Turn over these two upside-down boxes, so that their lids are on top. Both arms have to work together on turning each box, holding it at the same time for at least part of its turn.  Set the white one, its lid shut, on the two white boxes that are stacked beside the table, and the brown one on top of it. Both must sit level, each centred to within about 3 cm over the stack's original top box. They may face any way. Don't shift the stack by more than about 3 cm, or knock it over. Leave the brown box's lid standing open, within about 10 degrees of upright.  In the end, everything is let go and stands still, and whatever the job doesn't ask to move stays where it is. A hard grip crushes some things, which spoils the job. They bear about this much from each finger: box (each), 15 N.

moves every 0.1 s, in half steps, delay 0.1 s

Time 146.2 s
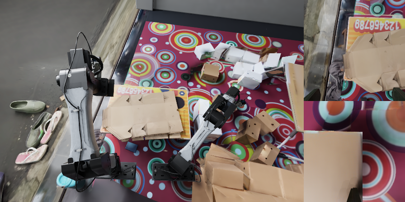C559 R634751385545587519510516402000 L446645352500587549600502497093

R484512482497498507500
R486512483497496507500
R486512483496496508500
R484512484496496508500
R484512484496496508500
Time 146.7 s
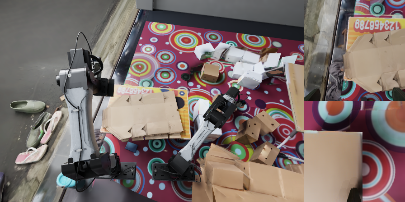C559 R634751384546587519510516402000 L446645352500587549600502497093

R484512484496496508500
R484512484496496508500
R484512484496496508500
R484512484496496508500
R484512484496496508500
R485514479500496507500
R485514476506496508500
R485518469511496509500
R486522466515496511500
R484524467514496512500
R481524469509496513500
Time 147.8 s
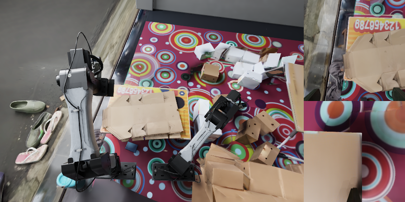C559 R635752382547584527510525404000 L446645352500587549600502497093

R474522481505494514500
R468512500505490511500
R468490528509488506500
R477470541511488502500
R482464544512488499500
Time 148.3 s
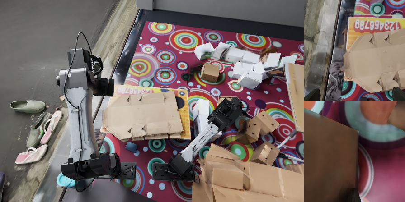C559 R635759373543587523505523403000 L446645352500587549600502497093

R484464543512488499500
R488464535510490500500
R490466531507492500500
R496464525506494498500
R503464518505496497500
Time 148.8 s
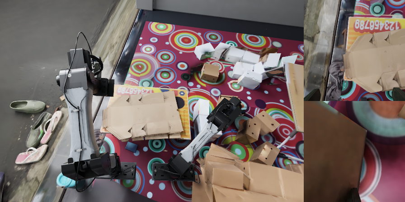C559 R633759376540587527508527404000 L446645352500587549600502497093

R509470509
R508484501
R502500496
R501506494
R502504496
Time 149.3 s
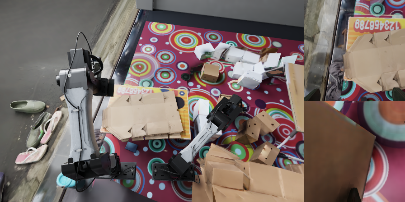C559 R633754378541586530510529405000 L446645352500587549600502497093

R502504496
R502504496
R503504498
R502504499
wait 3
R500506500504502499500
R500508500510504500500
R498514494521506505500
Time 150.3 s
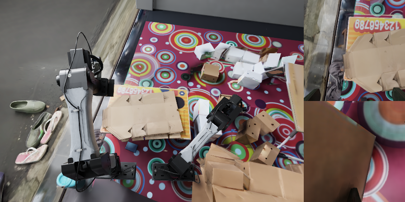C559 R634754378542585531510530405000 L446645352500587549600502497093

R490524485527508510500
R490522473529512514500
R496514463526512513500
R497492458513510511500
R500468458503508508500
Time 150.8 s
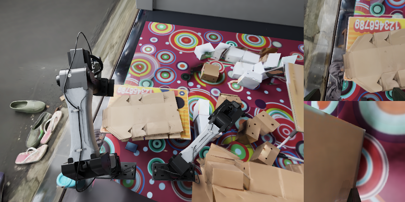C559 R632759375540582541506543410000 L446645352500587549600502497093

R505414472491506501500
R510374483483504497500
R515346494479504491500
R523336501475502486500
R514342512476488480500
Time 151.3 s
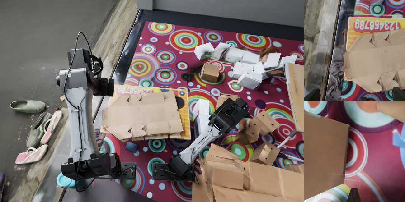C559 R629745367533590529500531405000 L446645352500587549600502497093

R495350521478476476500
R460384523484448474500
R434414525489428474500
R408442516488412476500
R390462514486404480500
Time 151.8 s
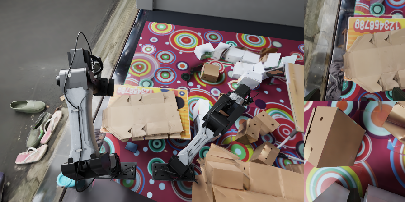C559 R622722370536589528527518406000 L446645352500587549600502497093

R385482518488398484500
R383492522491396484500
R386502522491398484500
R386508519492402486500
R402506518495414486500
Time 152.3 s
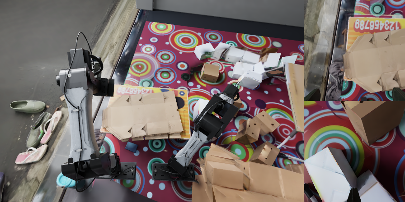C559 R600720372523589539578507438000 L446645352500587549600502497093

R418504516499426488500
R440498513500446490500
R456496511501460494500
R473494507502476496500
R482494506503486498500
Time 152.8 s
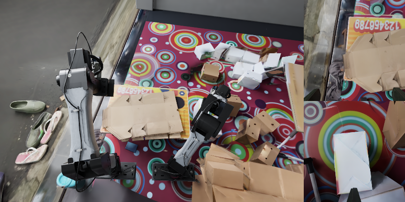C559 R588722374512590542596501471000 L446645352500587549600502497093

R485494503503492500500
R487494502503494500500
R487494502503494500500
R487492502
R490494503
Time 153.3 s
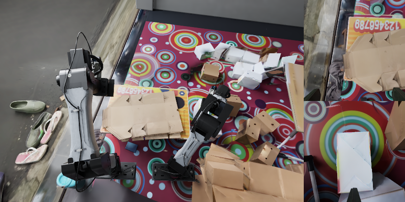C559 R587722374511590543597500475000 L446645352500587549600502497093

R494496502
hold
hold
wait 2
R501500502500500500540
R501500502500500500540
